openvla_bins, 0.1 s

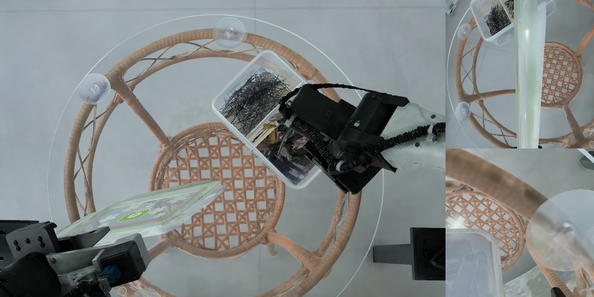R 177 27 847, 1 20 98, 70 69 -15, 37. L -136 102 596, 47 -30 83, 33 93 15, 11. Camera 854, -1 -20 -98

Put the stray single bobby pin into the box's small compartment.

128 128 127 123 133 127 99 128 128 128 128 128 128 0
